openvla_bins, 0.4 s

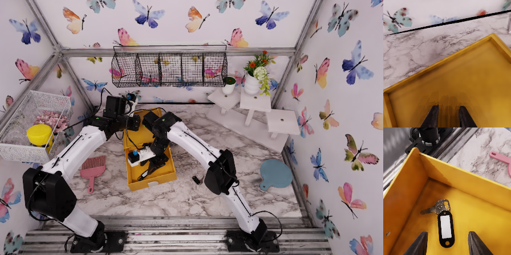R -180 161 765, -49 79 36, -64 -61 47, 45. L -251 -34 865, 18 -11 98, 97 20 -15, 21. Camera 893, 0 -62 -78

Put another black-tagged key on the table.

128 133 135 124 133 124 135 128 128 128 128 128 128 59
